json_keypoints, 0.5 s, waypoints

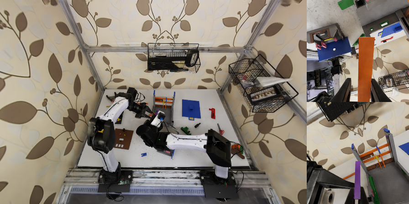R 301 74 227, 99 -9 -14, -15 -87 -46, 4. L 327 96 190, -6 -78 -63, 89 -32 32, 29. Camera -127 70 889, 63 1 -78, 1 -100 -1
{"right": {"points": [183.0, 85.0, 243.8, 303.1, 84.2, 233.1, 299.5, 63.0, 221.8]}, "left": {"points": [334.3, 189.5, 265.0, 349.4, 88.2, 197.8, 305.3, 104.1, 182.2]}}

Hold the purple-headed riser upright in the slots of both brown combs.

{"right": {"points": [183.0, 85.3, 239.2, 302.8, 81.7, 226.6, 299.7, 63.9, 218.1]}, "left": {"points": [337.4, 217.3, 287.5, 352.6, 114.7, 222.2, 308.1, 130.5, 206.1]}}
